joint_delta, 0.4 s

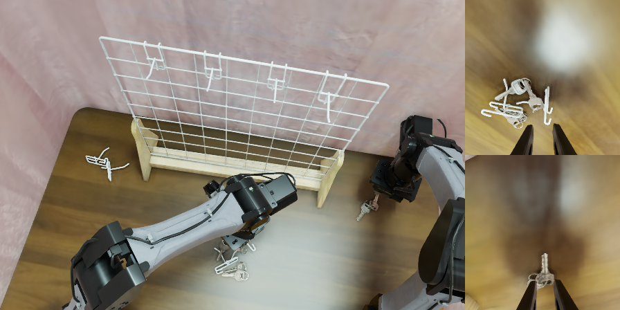R joints -13 104 69 -55 1 16, 308 -380 44, -1 0 -100, -49 -87 1, 20. L joints -59 118 97 -69 0 -100, 203 -27 80, 0 2 -100, 65 -76 -2, 22. Camera 16 2 947, 40 -1 -92, -1 -100 1

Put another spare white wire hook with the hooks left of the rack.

R499498500497500499501 L504514470546499508501
